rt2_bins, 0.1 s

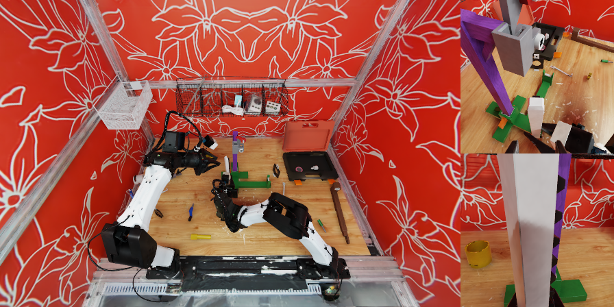R 356 75 128, 99 -12 -2, -12 -99 3, 21. L 328 125 291, 33 -81 -49, -92 -38 0, 30. Camera -138 59 881, 65 1 -76, 0 -100 -1

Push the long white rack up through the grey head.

0 128 128 128 128 128 128 255 129 123 125 128 128 128 176
